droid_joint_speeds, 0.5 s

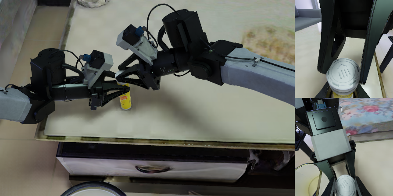R joints 46 124 104 -11 -36 -16, 341 70 151, 5 91 -42, 100 -8 -6, 32. L joints -34 107 53 40 41 9, 341 70 104, 24 -95 -19, -97 -25 1, 31. Camera -120 0 718, 57 1 -82, 2 -100 0

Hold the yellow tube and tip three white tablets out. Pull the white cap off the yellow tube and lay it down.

[0.00, 0.01, 0.04, 0.00, 0.01, 0.01, 1.00, 0.00, 0.01, 0.00, -0.01, 0.00, 0.00, 1.00]
